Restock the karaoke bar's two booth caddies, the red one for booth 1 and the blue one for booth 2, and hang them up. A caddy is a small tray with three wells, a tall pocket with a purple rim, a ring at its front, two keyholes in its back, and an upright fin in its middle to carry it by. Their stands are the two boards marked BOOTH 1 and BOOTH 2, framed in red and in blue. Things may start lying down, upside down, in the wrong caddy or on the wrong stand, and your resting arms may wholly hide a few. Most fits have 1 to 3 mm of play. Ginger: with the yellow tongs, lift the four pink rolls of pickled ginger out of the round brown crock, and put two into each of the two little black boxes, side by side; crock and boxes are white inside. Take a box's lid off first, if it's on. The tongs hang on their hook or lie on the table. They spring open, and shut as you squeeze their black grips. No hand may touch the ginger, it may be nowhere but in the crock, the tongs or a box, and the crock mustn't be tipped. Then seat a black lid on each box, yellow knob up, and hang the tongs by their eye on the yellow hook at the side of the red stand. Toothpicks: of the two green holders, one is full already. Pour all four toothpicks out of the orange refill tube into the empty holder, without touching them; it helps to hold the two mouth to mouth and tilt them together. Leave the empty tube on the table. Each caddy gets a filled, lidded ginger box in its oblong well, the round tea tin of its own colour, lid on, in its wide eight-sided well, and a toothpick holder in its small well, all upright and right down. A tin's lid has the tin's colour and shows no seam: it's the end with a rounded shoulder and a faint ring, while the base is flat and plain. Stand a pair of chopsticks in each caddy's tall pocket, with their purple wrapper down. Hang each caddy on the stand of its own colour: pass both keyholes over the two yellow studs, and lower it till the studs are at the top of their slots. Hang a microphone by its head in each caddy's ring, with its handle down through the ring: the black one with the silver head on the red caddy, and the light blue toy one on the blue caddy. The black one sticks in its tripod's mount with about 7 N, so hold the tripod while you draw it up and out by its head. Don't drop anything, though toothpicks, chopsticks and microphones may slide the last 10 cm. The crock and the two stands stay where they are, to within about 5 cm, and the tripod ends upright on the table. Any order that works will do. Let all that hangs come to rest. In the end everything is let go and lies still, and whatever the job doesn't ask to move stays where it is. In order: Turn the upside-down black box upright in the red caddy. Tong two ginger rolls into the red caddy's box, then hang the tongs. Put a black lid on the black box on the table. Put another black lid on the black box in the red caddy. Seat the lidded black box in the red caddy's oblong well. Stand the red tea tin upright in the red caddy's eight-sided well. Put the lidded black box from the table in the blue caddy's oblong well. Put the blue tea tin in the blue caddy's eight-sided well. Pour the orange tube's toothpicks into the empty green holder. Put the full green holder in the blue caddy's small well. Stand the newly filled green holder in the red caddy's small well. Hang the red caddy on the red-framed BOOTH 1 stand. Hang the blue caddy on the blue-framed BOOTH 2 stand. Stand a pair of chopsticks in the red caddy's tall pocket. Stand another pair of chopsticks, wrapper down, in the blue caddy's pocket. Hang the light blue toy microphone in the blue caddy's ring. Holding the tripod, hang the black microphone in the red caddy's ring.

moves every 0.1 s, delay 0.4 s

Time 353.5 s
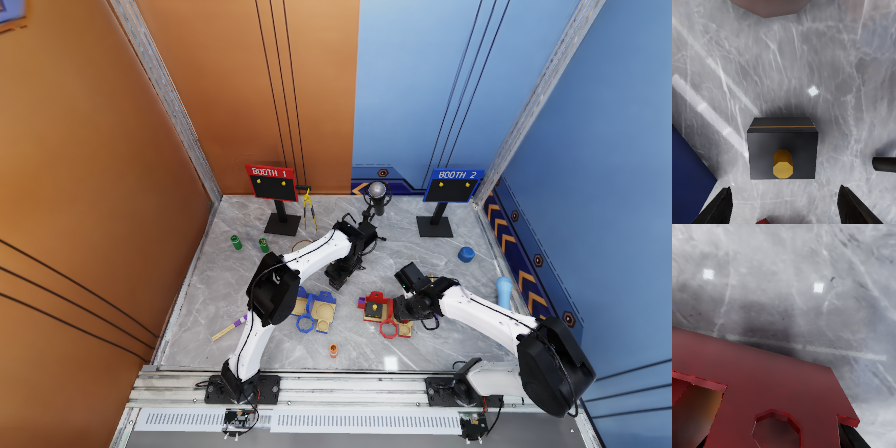C551 R554718332491598520599507510060 L503711361490599509564499577067

R502494496499500499500 L499501500500500500505
R504490493498500498500 L499500501500499500505
R506486491497501498500 L498500501
R505489493497501498500
R504490494498501499500
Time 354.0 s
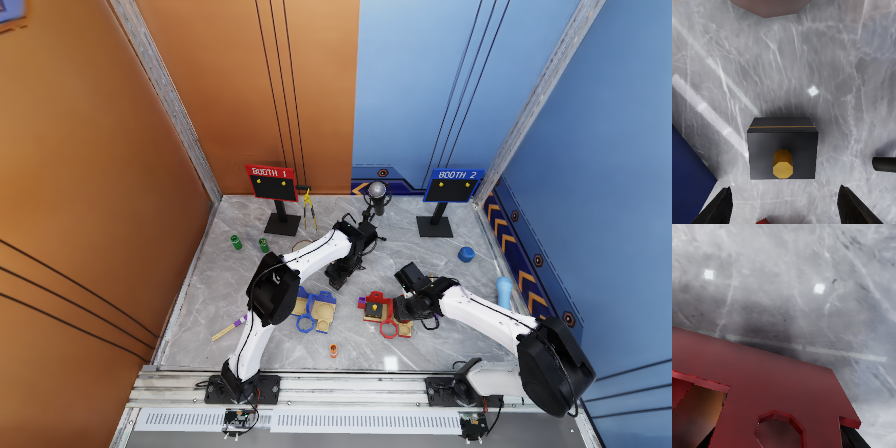C551 R554717332491598520599507511060 L503711361490599509564499577068

R503492496
R501490498500501500500
R500488500
R500488500501501501500
R500489500
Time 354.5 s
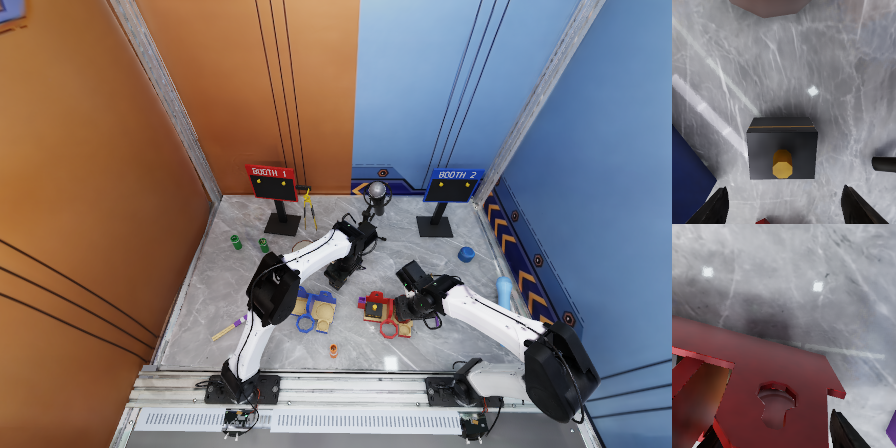C551 R555714331492598519599506511060 L503711361490599509564499577072

R500492499
R501495499
R501497498
R501498498
R501498499
